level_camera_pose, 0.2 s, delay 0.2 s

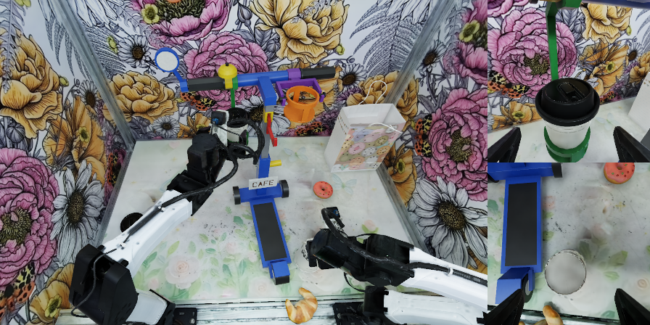R 230 695 267, -9 83 55, 99 3 12, 89. L -44 505 542, 28 8 96, 96 -1 -28, 93. Camera 860, 0 77 64, 100 0 0
R558674317491583555599503512089 L489626386528508596596499472093

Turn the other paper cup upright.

R557678314498583556600500504089 L489631386526512596596500473094
